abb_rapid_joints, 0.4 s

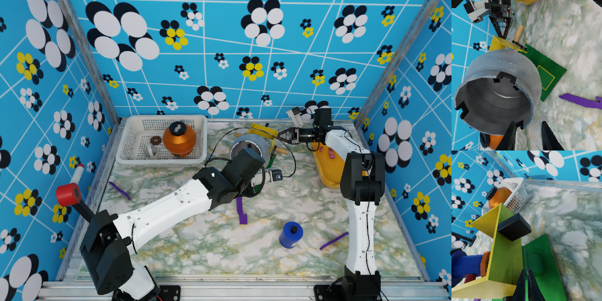R joints 1 142 116 -26 -66 -5, 561 -145 114, 24 92 -31, 63 -39 -67, 4. L joints -52 87 77 -34 -20 44, 307 5 224, 67 -32 -67, -73 -16 -66, 29. Camera -126 86 876, 62 -2 -78, -1 -100 2
T_ROB_R: MoveAbsJ [0.6,141.8,116.4,-26.3,-66.2,-4.9], vmax, fine, tool0;
T_ROB_R: g_MoveTo 4.3;
T_ROB_L: MoveAbsJ [-52.0,86.9,76.5,-33.9,-19.6,44.5], vmax, fine, tool0;
T_ROB_L: g_MoveTo 29.3;

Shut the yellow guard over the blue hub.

T_ROB_R: MoveAbsJ [2.6,131.6,105.2,-20.7,-64.9,-9.4], vmax, fine, tool0;
T_ROB_R: g_MoveTo 3.8;
T_ROB_L: MoveAbsJ [-51.7,87.0,76.0,-34.4,-19.0,45.0], vmax, fine, tool0;
T_ROB_L: g_MoveTo 29.9;
